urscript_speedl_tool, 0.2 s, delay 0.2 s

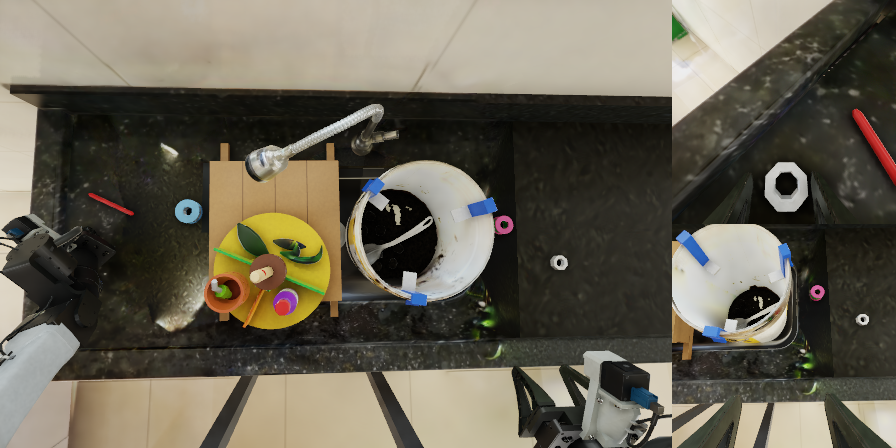R 312 432 -168, 0 82 57, 100 0 0, 68. L -473 676 24, -50 71 50, 72 1 70, 47. Camera 692, 6 99 8, 100 -6 0

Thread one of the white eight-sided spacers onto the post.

speedl(in_tool([-0.004, 0.003, 0.001, -0.01, -0.01, 0.01]), a=5) # right
rq_move(68) # right
speedl(in_tool([0.000, 0.000, 0.000, 0.01, 0.01, 0.01]), a=5) # left
rq_move(242) # left
